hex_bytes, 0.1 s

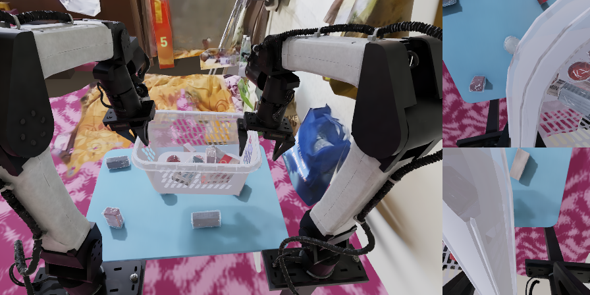R 107 434 450, -13 98 -14, 99 13 -1, 79. L -170 425 469, 17 99 -1, 99 -17 2, 15. Camera 670, 3 68 73, 100 -4 0

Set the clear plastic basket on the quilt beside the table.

80080080080680B8042C6800800800800800800FFF
